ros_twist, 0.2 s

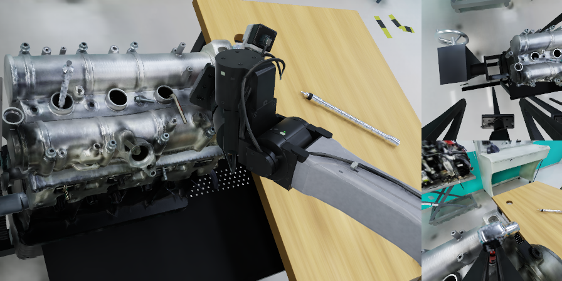R 416 -126 233, 87 -29 -40, -35 -93 -8, 10. L 270 274 308, 44 -2 -90, 0 -100 2, 92. Camera 1 214 740, 44 -44 -78, -22 -90 38

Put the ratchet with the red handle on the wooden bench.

right_twist: {linear: {x: -0.002, y: -0.005, z: 0.068}, angular: {x: 0.00, y: 0.00, z: 0.00}}
right_gripper: {position: 0.000}
left_twist: {linear: {x: 0.000, y: 0.000, z: 0.000}, angular: {x: 0.00, y: 0.00, z: 0.00}}
left_gripper: {position: 0.092}
